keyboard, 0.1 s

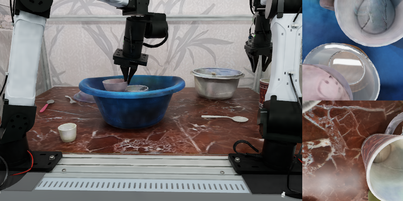R 411 136 820, 11 98 15, 99 -10 -2, 34. L -76 152 690, -18 95 26, 98 20 -2, 4. Camera 303, 0 31 95, 100 0 0

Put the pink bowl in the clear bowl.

R> d2 w1 L> f9 s1 x4
